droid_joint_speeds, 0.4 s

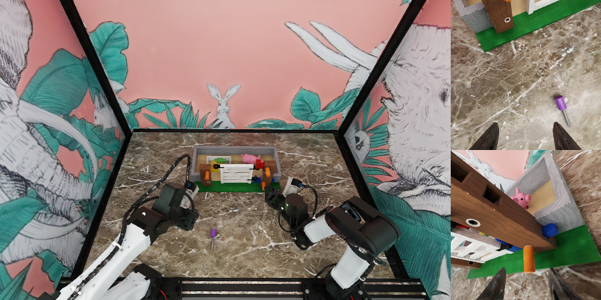R joints 31 100 20 61 9 49, 355 -129 65, 88 33 -34, 1 -73 -69, 47. L joints -30 55 41 -43 3 -3, 222 185 132, 46 -29 -84, -43 -90 7, 57. Camera -106 61 884, 64 0 -77, 1 -100 1

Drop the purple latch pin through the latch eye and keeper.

[-0.26, -0.84, -0.12, -0.78, -0.36, -0.58, 0.48, -0.37, 0.60, 0.29, -0.22, -0.05, -0.46, 0.36]
